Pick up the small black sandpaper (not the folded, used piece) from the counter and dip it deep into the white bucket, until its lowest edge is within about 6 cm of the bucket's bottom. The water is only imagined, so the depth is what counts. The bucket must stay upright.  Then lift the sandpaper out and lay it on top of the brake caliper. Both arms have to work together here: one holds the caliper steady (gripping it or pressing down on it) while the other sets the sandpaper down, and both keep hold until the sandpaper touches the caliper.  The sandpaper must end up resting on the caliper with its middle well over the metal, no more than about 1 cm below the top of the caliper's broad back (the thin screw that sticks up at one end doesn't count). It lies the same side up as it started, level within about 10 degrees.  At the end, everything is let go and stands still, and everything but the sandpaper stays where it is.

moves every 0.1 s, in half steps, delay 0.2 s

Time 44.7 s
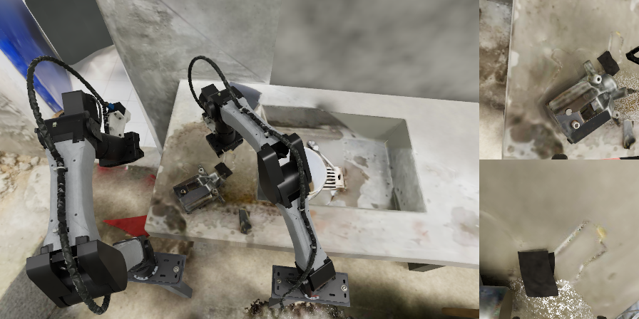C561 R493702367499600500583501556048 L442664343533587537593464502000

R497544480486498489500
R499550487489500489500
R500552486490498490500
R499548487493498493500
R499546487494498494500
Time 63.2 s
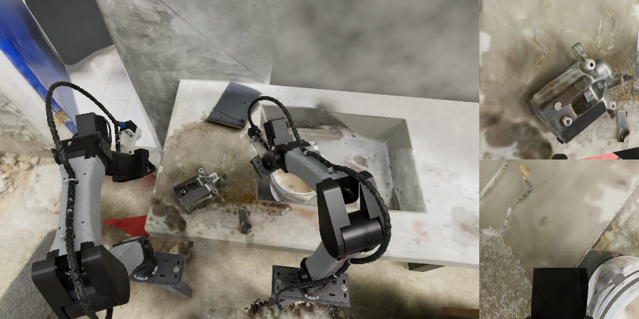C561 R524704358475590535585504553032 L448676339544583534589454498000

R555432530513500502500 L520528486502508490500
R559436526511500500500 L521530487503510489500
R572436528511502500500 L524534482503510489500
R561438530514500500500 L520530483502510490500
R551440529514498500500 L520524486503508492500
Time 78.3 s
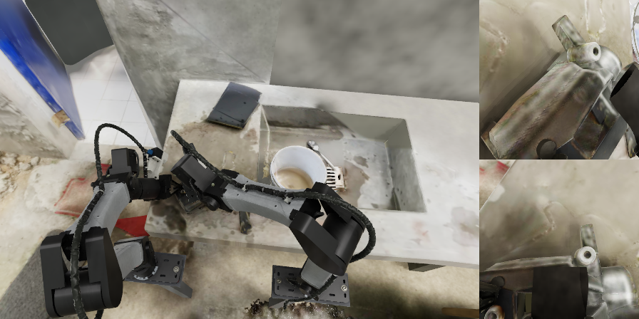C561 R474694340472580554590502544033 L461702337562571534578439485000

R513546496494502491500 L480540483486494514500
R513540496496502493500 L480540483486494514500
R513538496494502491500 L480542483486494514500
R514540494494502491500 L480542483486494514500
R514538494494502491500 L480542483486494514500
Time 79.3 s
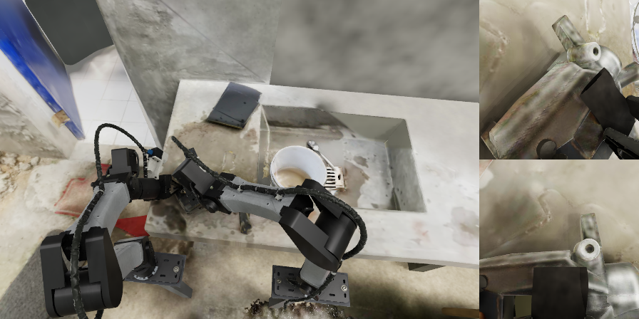C561 R475700339474581553590500543033 L461702337562571534578439485000

R504504499 L480540483486494514500
R504504499 L480540483486494514500
R503504497 L480542483486494514500
R503504497 L480542483486494514500
R503504497 L480542483486494514500
R503504497 L480540483486494514500
R503504497 L480540483486494514500
R503504497 L480542483486494514500
R503504497 L480542483486494514500
R503504497 L480542483486494514500
R503504497 L480540483486494514500
R503504497 L480542483486494514500
R503504497 L480540483486494514500
R501504499 L480542483486494514500
R501504499493500496500 L480540483486494514500
R501504499486500494500 L480542483486494514500
R501504499486500494500 L480542483486494514500
R503504497489500494500 L480542483486494514500
R501504493492500497500 L480540483486494514500
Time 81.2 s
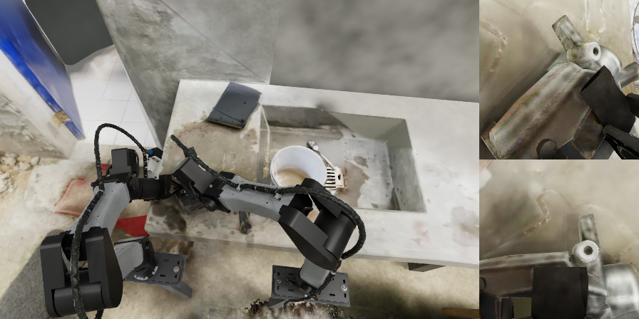C561 R475700340476582552590500543033 L461702337562571534578439485000

R500504492492500497500 L480540483486494514500
R499504493493500499500 L480542483486494514500
R499502493493500499500 L480542483486494514500
R499504493493500499500 L480542483486494514500
R500504494 L480540483486494514500
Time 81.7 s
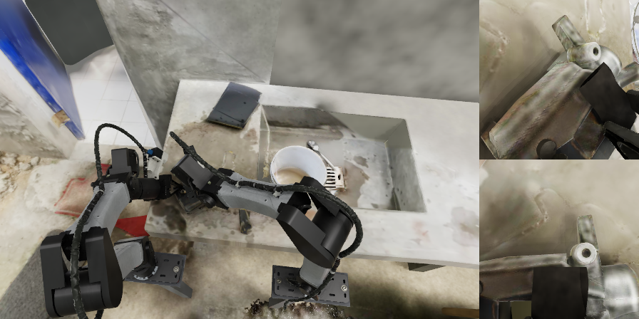C561 R475700341477583550590499543033 L461702337562571534578439485000

R500504494 L480540483486494514500
R500504494 L480540483486494514500
R500504494 L480542483486494514500
R501504496 L480542483486494514500
R501504496 L480542483486494514500
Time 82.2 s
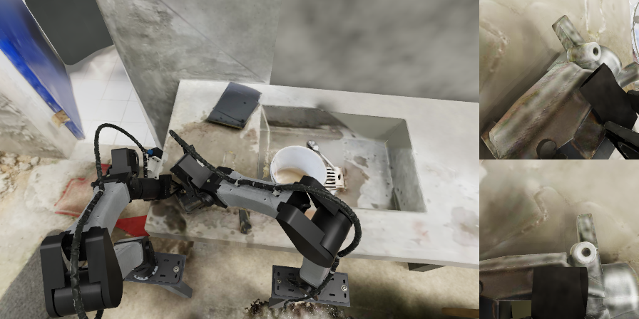C561 R475700341477584549590499543033 L461702337562571534578439485000

R501504496 L480542483486494514500
R501502496 L480540483486494514500
R501502496 L480540483486494514500
R501502496 L480540483486494514500
R501502496 L480542483486494514500
R501502496 L480542483486494514500
R501502496 L480542483486494514500
R501502496500498500523 L480542483486494514500
R501502496500498500523 L480542483486494514500
R497498503501500501515 L480542483486494514500
R496496504 L480540483486494514500
R496496504 L480540483486494514500
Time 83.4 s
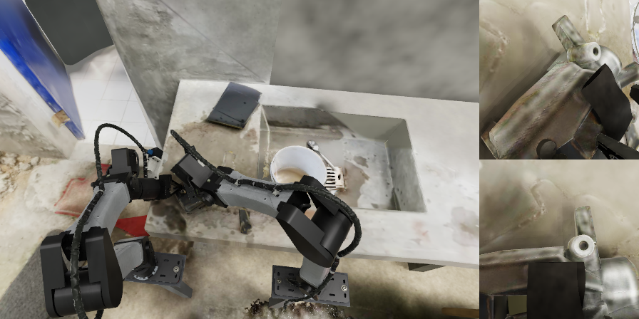C561 R476701340478585547591500542055 L461702337562571534578439485000

R496496504 L480540483486494514500
R497498503 L480542483486494514500
R497498503 L480542483486494514500
R497482503 L480512483486494514500
R496466504 L480480483486494514500
R499434501 L471456478486494514500
R497400500 L462432478490496513500
R507390482507500504500 L449434474494496508500
R506382472513500510500 L448452464493500507500
R509388463515500513500 L455470457490502504500
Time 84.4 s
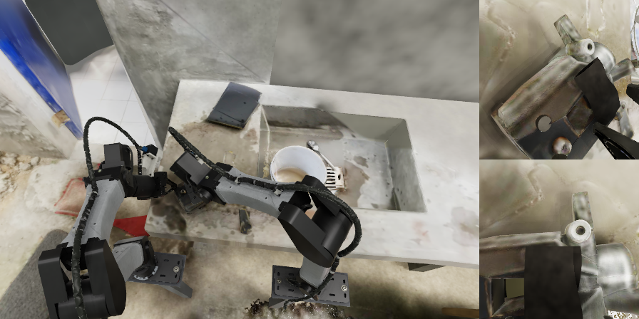C561 R478699337482589542590498543055 L457695335558574533581442489000

R503414480515502513500 L479482464491506503500
R507434485513506510500 L485482473494508500500
R510448487514508509500 L485482479497506500500
R509448486514508509500 L479478484
R506442492517506511500 L485478487
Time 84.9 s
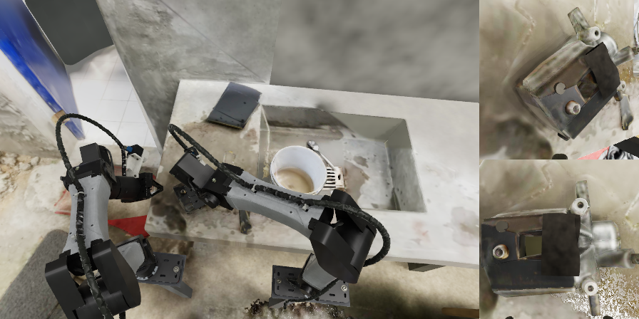C561 R481688329480589541589499546055 L450690330556577532582444491000

R503438500518508513500 L489480489
R501442504517508511500 L490482490
R500446503517508511500 L490482493
R499448504515506513500 L490482493
R499446504517506514500 L490482496
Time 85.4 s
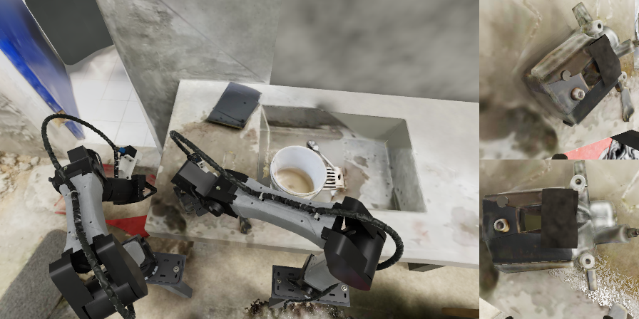C561 R483686324481589541589498546055 L447687328555577531583444491000

R496446507517506514500 L493484496
R494448511517506514500 L496488499
R491452514517506511500 L499490499
R491454517517506511500 L499490501
R490454518518506513500 L499490501
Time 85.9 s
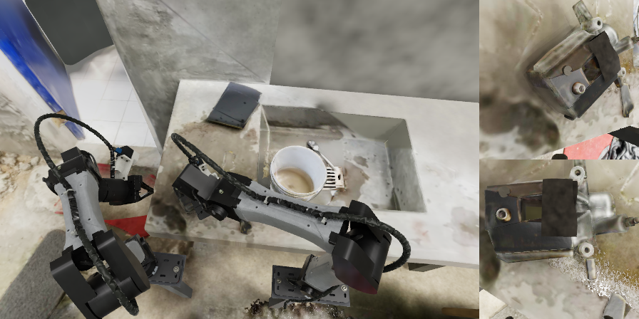C561 R485685322481589541589498545055 L445686327556577531583445490000

R488454520517506514500 L499490501
R488454520517506514500 L499492501
R487458518515506513500 L500496500
R487466515511504511500
R487478513508502509500
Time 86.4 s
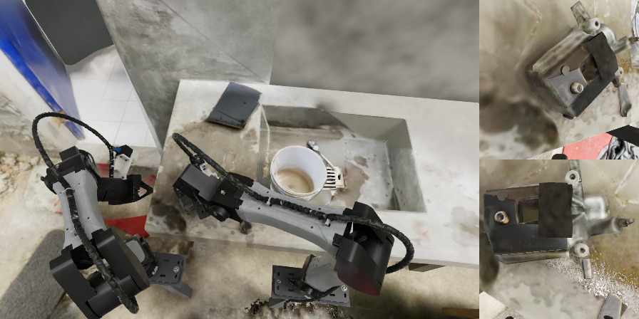C561 R485683322481588544590498544055 L445685327556577531582444490000

R489484508506500506500
R490488507
R493490504
R496494501
hold
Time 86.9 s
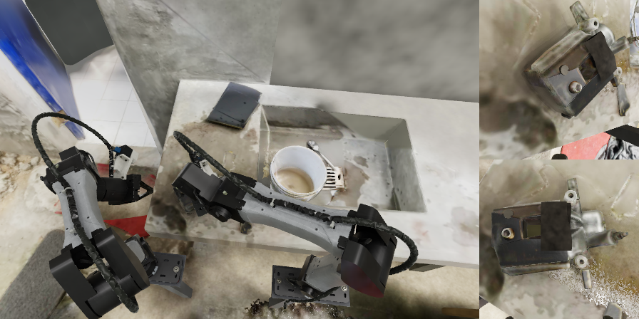C561 R484680324478585548590499543055 L445685327557577531582443490000

hold
hold
hold
hold
hold
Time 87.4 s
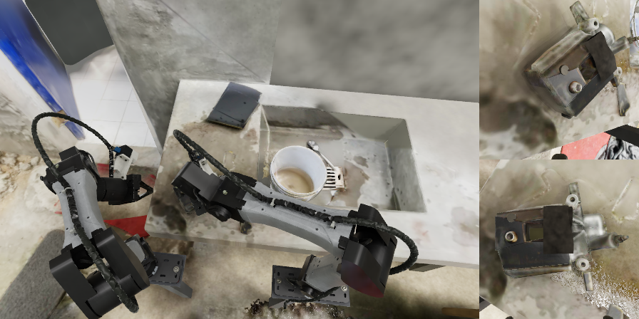C561 R483679324478585548590499543055 L445685327557577531582443490000

hold
hold
hold
hold
hold
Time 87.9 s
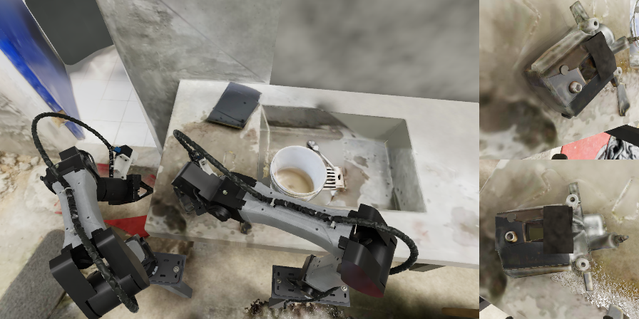C561 R483679324478585548590499543055 L445685327557577531582443490000

hold
hold
hold
hold
hold
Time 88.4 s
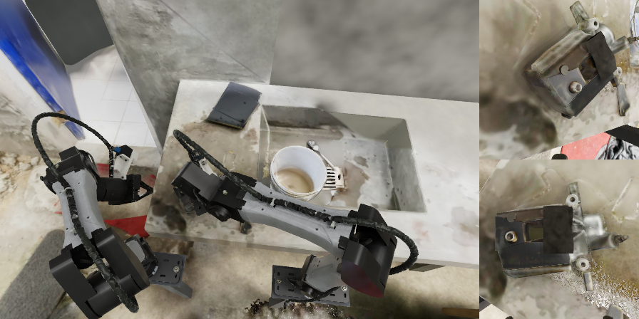C561 R483679324478585548590499543055 L445685327557577531582443490000

done
